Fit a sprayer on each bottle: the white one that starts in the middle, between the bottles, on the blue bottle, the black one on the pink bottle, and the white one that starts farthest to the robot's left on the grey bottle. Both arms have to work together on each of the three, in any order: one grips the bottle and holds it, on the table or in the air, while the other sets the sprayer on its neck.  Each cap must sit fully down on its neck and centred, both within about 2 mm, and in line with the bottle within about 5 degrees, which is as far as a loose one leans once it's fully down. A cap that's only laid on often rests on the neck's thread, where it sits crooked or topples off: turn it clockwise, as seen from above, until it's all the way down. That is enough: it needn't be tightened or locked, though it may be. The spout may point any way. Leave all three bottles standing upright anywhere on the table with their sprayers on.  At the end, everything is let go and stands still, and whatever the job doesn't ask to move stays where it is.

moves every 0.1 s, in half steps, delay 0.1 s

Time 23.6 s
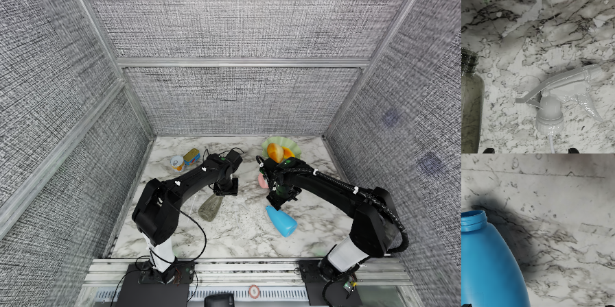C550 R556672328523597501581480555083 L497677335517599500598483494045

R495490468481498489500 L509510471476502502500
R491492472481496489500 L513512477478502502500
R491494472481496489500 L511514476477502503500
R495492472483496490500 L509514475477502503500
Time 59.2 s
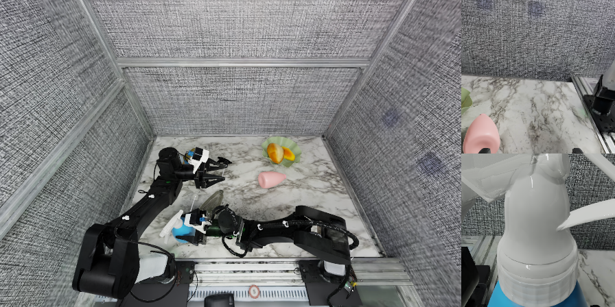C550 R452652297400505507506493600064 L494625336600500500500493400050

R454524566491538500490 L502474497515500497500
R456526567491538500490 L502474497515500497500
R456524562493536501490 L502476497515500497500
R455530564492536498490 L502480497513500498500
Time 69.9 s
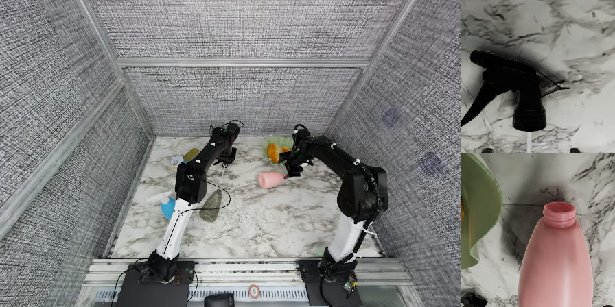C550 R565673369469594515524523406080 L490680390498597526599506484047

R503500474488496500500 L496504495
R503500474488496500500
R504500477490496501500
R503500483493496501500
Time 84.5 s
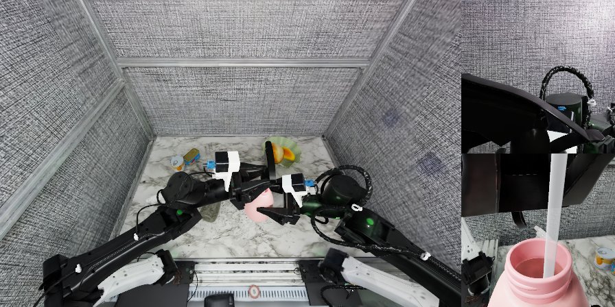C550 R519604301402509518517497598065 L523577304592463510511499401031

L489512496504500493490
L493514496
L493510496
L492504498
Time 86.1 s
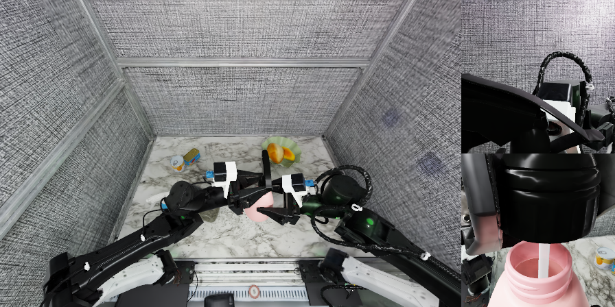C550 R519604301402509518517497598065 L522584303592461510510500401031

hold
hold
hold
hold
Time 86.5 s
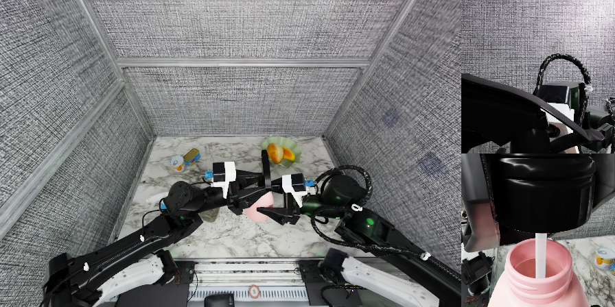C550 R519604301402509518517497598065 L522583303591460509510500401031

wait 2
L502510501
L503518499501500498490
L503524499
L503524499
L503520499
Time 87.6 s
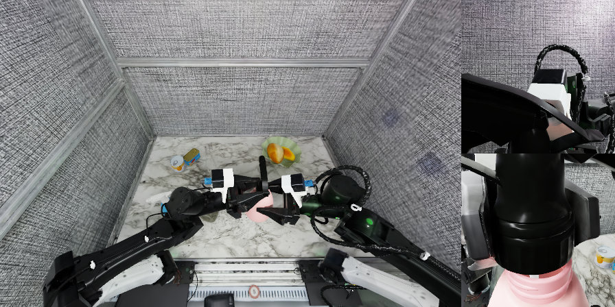C550 R519604301402509517517498598065 L521588302591459509510502401031

R498494483502476501490 L508522486498524503490
R498490476503468504490 L508520486498526503490
R499486477504474505490 L509518489498522503490
R498482483506478506490 L508516493497516505490
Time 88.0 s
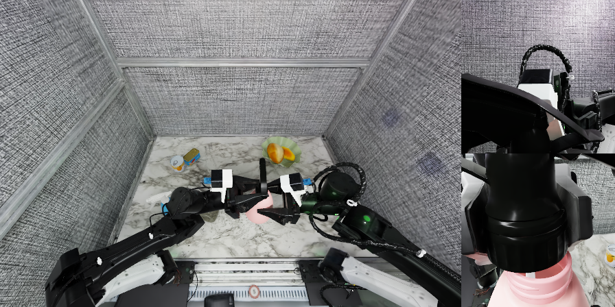C550 R518606300401511510510500600065 L521590301591458501503502400031

R501480494507484504490 L508512502497512505490
R502480505507486504490 L508514511495510504490
R502478508507488504490 L510512515495508504490
R501474503509490505490 L509508508496508503490
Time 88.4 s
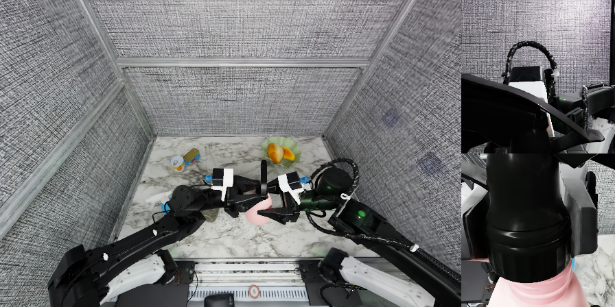C550 R518608301401512502503502600065 L522592302592460497498501400031

R500470496509492508490 L507502499499506502490
R501466494511494509490 L506498497499506502490
R502466497509496508490 L505500498
R501468498509498508490 L506500501
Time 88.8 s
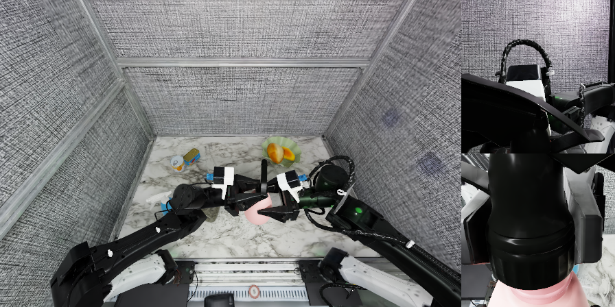C550 R518608301401512499499503600065 L522592302592460496496501400031

R503468499510498506490 L506500501
R502470501510500506490 L506500501
R502478501507500504490 L504502500
R502484501505500503490 L505508503
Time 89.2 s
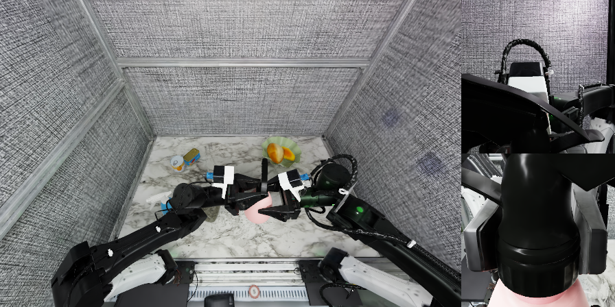C550 R518606301401511498498500600065 L522591302591459495495501400031

R503488499 L505510503
R503490499 L503510502
R501492498 L503510502
R501492498 L504512500
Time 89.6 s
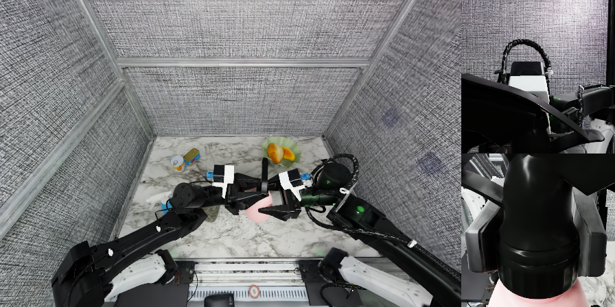C550 R518605301401510499498499600065 L522591302591459495495501400031

R501492498 L503510502
R501492498 L503510502
R501492498 L503510502
R501494498 L503510502
R501494498 L503510502
R501494498 L503510502
R501494498 L503510502
R501494498 L503510502
R501494498 L503510502
R501494498 L502508501
R501494498 L502508501
R499494497 L503506499
R499494497 L502506501
R500494500 L502506501
R500494500 L502506501
R501494498 L502506501
R500494500 L502506501
R500494500 L502506501
R500496500 L503506499
R500494500 L502506501
R500496496501496503490 L501508498500504500490
R499494493501494503490 L500508496500506500490
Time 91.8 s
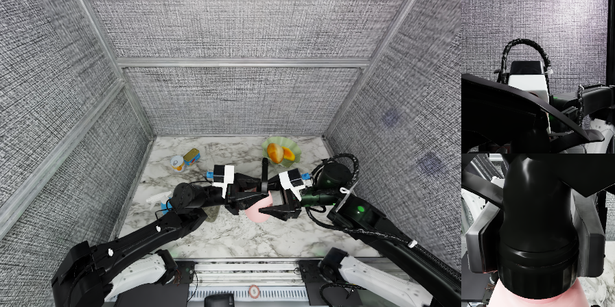C550 R518605301401510498498499600065 L522591302591459495495501400031

R499496497501492503490 L500510496499506502490
R500496500501492503490 L501510498498506503490
R500496500502494501490 L502512501498506503490
R498494499 L502510501498504503490
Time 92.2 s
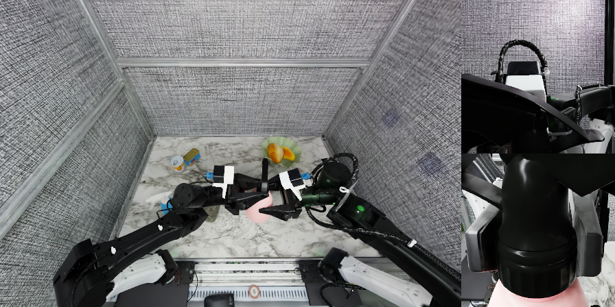C550 R519605301401510497497500600065 L522591302591459493494502400031

R497492496 L501508498498504503490
R497492496 L501508498495504504490
R497492496 L501508498495504504490
R499492497 L501508498495504504490
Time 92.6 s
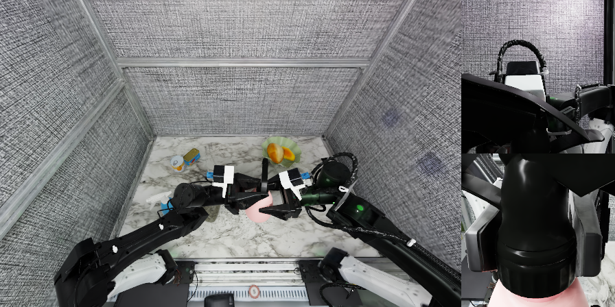C550 R519605301401510497497500600065 L522591302591458493493503400031

R499494497 L501510498495504504490
R499496497 L503512499495504504490
L503512499495504504490
L503512499494504506490
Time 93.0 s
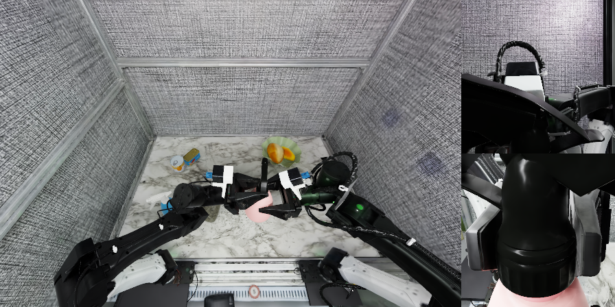C550 R518605301401510496496499600065 L522591302590458493493503400031

L504514500494504506490
L504514500494504506490
L503512502494504506490
L505510503492504509514
L507508504491504511509
L505512503492504518508
R499510502 L503508506493500521500
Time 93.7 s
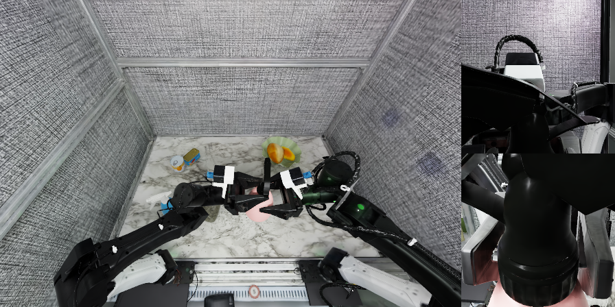C550 R518603300401509495495497600065 L522591302591460491491502400041

R499510502 L499498506496500519500
R500510504 L493488505499498513500
R500510504 L493486505501498507460
R500510504 L495486504501496503460
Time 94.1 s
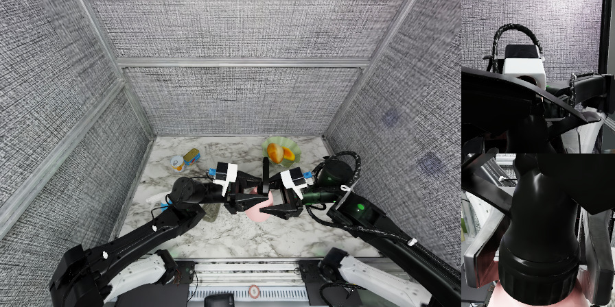C550 R518603300401509495494497600065 L522592302594467490490501401039

R499510502 L497488505499496502464
R500510504 L500494504499498502469
R500510504 L502494505497498501470
R500510504 L502494505497498501470
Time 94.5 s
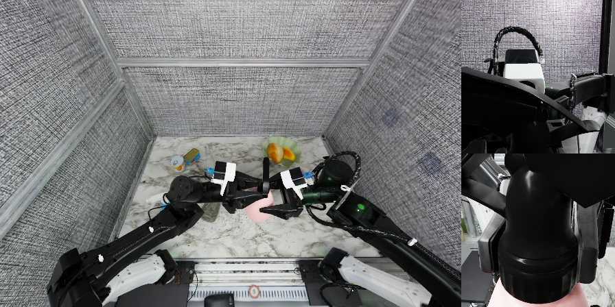C550 R518603300401509495494497600064 L522591302594468490490502400031

R499510502 L502494505497498501470
R499510502 L500494504
R500510504 L501496503
R499510502 L499496502
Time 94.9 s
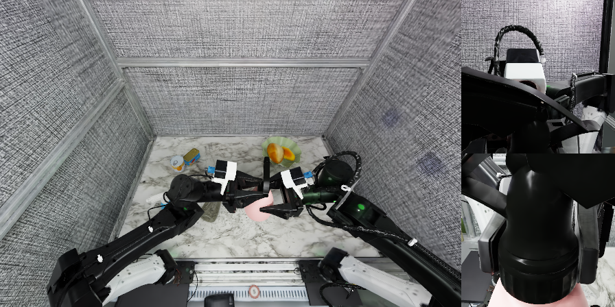C550 R519603301400509495495497600064 L522590302594469491490501400031

R499510502 L499496502
R499510502 L499496502
R499510502 L499496502
R500510500
R500510500 L500496500
R500508500 L498496499
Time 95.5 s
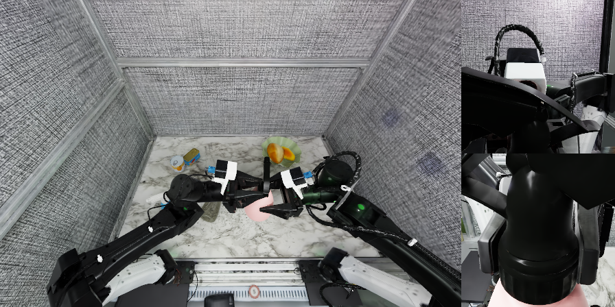C550 R519603301400509495495497600064 L522591302595469491490500400031

R500506500 L498494499
R499506502 L497494501
R499506502 L498494499
R499506502 L498494499
R499506502 L498494499
R499504502 L498494499
R499504502 L498496499
R499504502 L497496501
R499504502 L497496501
R499504502 L498496499
R499504502 L498496499
R500504500
R500504500
R500504500
hold
R500504491500486500490 L495494488504512497490
R503504483500474500490 L493494480505524496490
R502504476500466500490 L491492472506532497490
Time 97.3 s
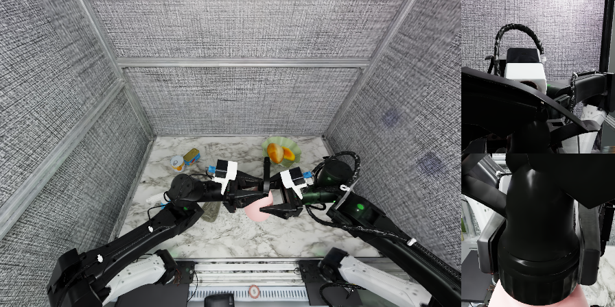C550 R519604301401509494494498600064 L522591302595469490489500401031

R503498474502472501490 L491490472506528497490
R503492479503476502490 L490484474507524495490
R503486483503478502490 L493484480507522495490
R501484494502480501490 L495486488506520497490
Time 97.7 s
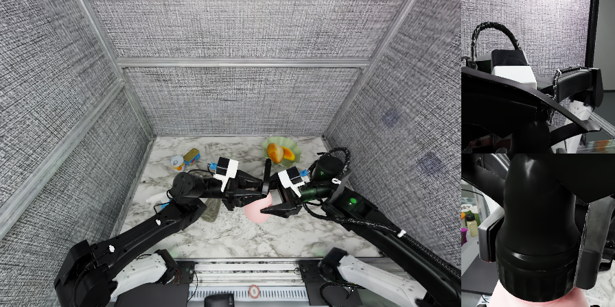C550 R519606300402509484484499599064 L522593302593469481480498402031

R501486498502482501490 L499488497504518497490
R502488497500486500490 L500490496503516499490
R502488492500490500490 L499492490502514501490
R502488488500492500490 L497492489503510502490
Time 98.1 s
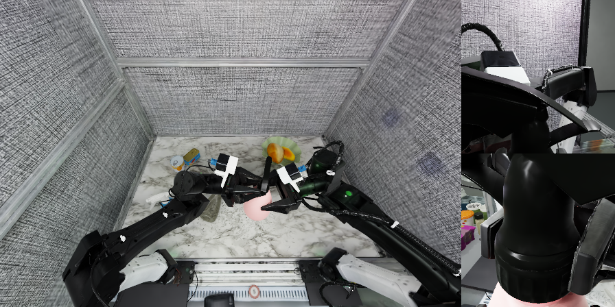C550 R518606302403509478478498598064 L522592303592468477475499403031

R502488488500494500490 L497490489503508502490
R501488489 L498490487504508500490
R501488489 L500490488504508500490
R500488491 L500492488504508500490
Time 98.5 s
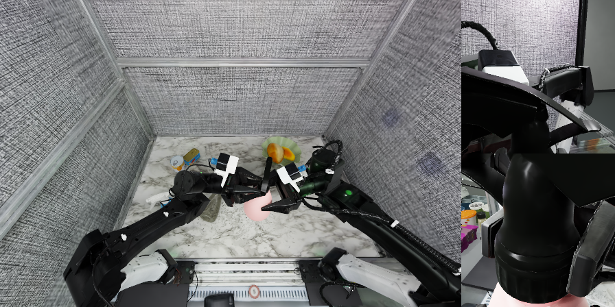C550 R519605302403510477477499597064 L522592303592469475474499404031

R500492491 L499494490504506500490
R501494494 L498498492
R500498496 L498500495
R500496496
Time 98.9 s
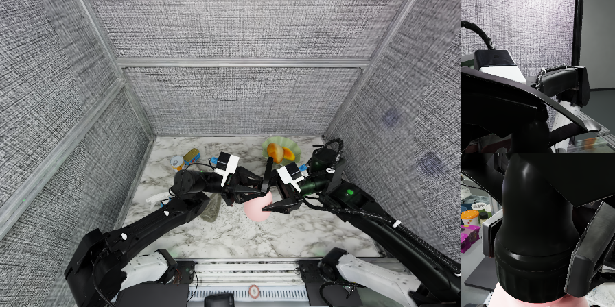C550 R519605301403510476476499597064 L522591302591469473472500404031

hold
hold
hold
hold
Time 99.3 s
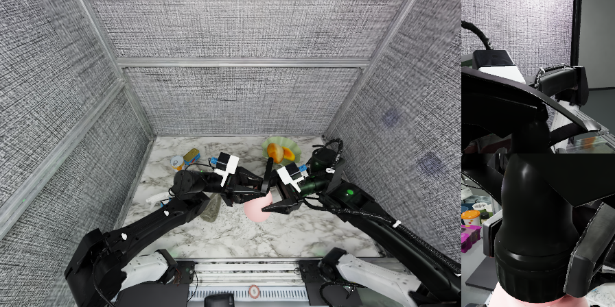C550 R519605301404510475475499597064 L522591302591469472471500404031

R500496509501512503490 L501504510499486502490
R498496515499522502490 L504508518499476502490
R498496520499530502490 L506512522498470503490
R500500521500528500490 L508518523495472504490
R502506517499538502490 L505524519496462503490
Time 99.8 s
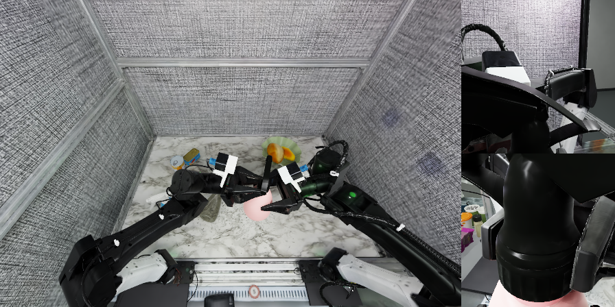C550 R518603301402509482481498598064 L522590303592469478478501403031

R502510513497550501490 L503528515496452503490
R503510504497536501490 L502530505496466503490
R503504506499520502490 L501524507498480503490
R501510519497510501490 L503528520495488504490
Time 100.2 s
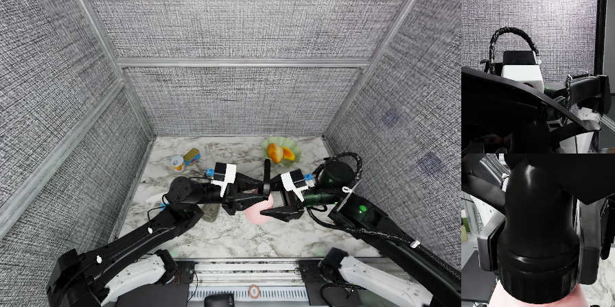C550 R518603298401509494493497600064 L522590300594467489489502401031

R501514519498508499490 L503530523494490506490
R501514519498508499490 L503530520494492506490
R502512517498508499490 L503528520494492506490
R502512517497508501490 L503528520494492506490
R500512516497508501490 L504528518494492506490
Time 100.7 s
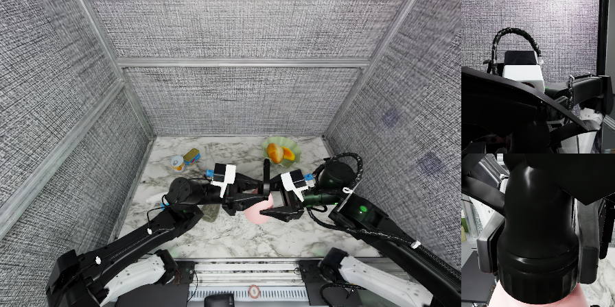C550 R518603299401509494494497600064 L522590300594467490490503401031

R501510514497508501490 L502524517495492504490
R500500512 L502516513496494503490
R501494507 L502510508
R500492504 L503506504
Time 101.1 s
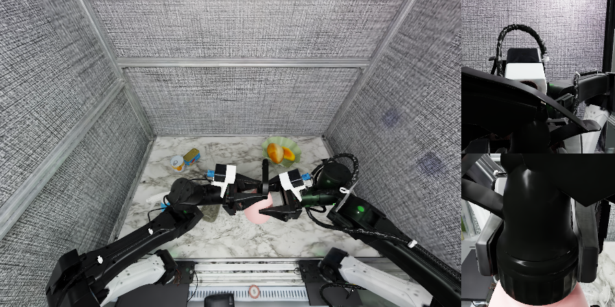C550 R518605300401510497497500600064 L522593302594468493493501400031

R499492502 L503506502
R500492500 L502506501
R501492498 L503506499
R501494498 L503506499
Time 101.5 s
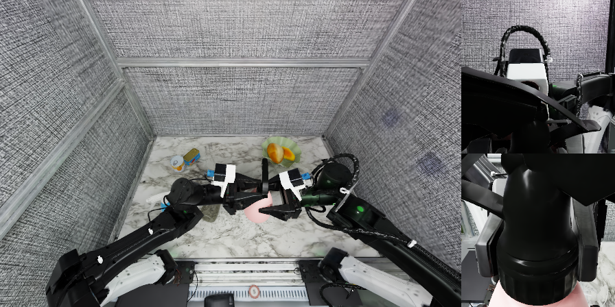C550 R518605301401510498498500600064 L521592302594468494494501400031

R501494498 L501506498
R501494498 L501504498
R501494498 L502504497
R501494498 L502504497
R501494498 L501504498
R501494498
R501494498
R501494498 L501504498
R501494498
R500494491503486502490 L499500490502514501490
R502496485503476502490 L496498482503524499490
R503494479505470503490 L493494475503530499490
R503494479506466501490 L490488474503534499490
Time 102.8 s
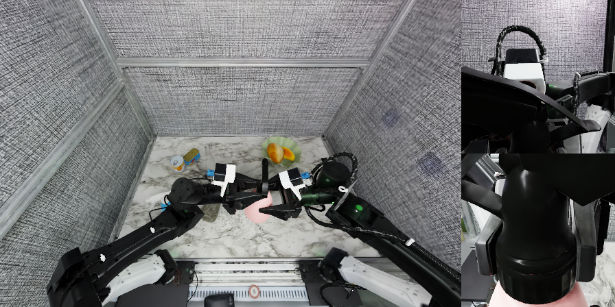C550 R519606301401510495495501600064 L522593303594467492492501400031

R501490478506462501490 L491486472504538500490
R500486484508466502490 L493486480502532501490
R500484484505470503490 L496486482502530501490
R502486476503470502490 L499490477500530504490
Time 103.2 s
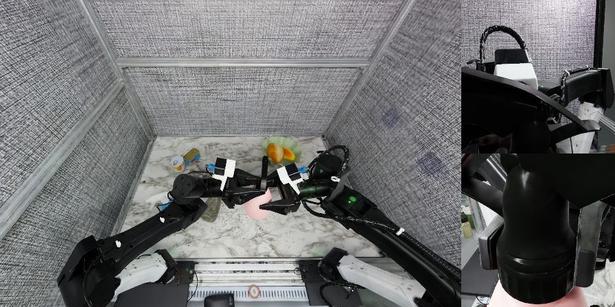C550 R518606304401510489489500599064 L522594306593466486485502401031

R500486470503468502490 L500490472500530504490
R501488466503468502490 L498492467501528507490
R501492462502470501490 L498496462500528509490
R501494457501470503490 L500498459500528509490
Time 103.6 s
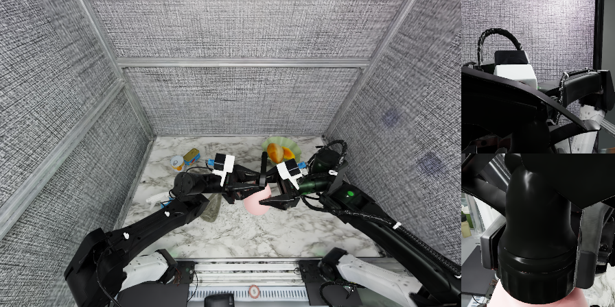C550 R518605306401510488488499599064 L521593308592464484484502401031

R501496457501472503490 L500500459500528509490
R501496457499472502490 L500500459500526509490
R501496457499470502490 L500500459500526509490
R503496458499472502490 L500500459500526509490
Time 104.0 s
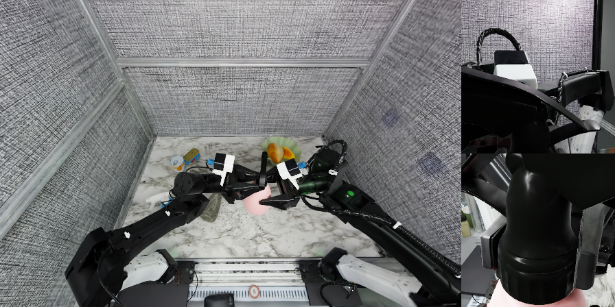C550 R518605306401510488487499599064 L521592307592464483483502402031

R502498460499472502490 L500502463500524509490
R501502466499478502490 L501504469500520509490
R501504473498482499490 L501504478499514506490
R501504482498490499460 L501500487501506503490
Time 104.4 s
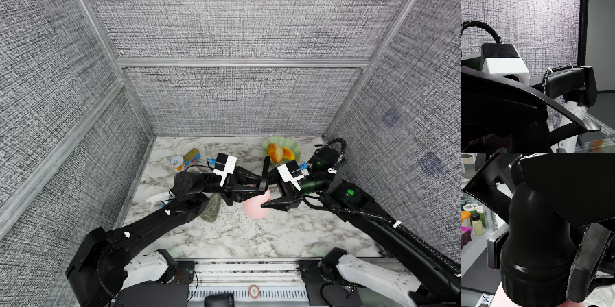C550 R519604302403509479478497598061 L522593304591468475473501404031

R501504494497496498460
R499504502497502498460 L500496504
R499502502497502498460 L499494506502494497490
R499502502498502499460 L499494506502494497490
